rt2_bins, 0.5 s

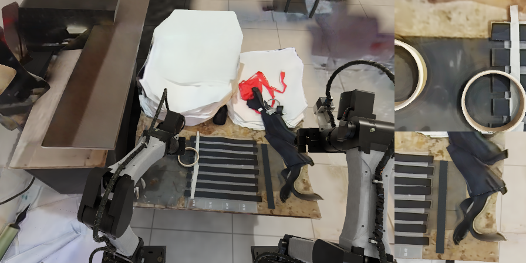R 274 -297 310, 47 -2 -88, 0 -100 2, 93. L 376 128 101, 43 -6 -90, -6 -100 4, 30. Camera -90 44 903, 56 0 -83, 0 -100 1

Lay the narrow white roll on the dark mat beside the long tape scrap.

0 128 128 128 128 128 128 0 128 129 128 128 129 128 176
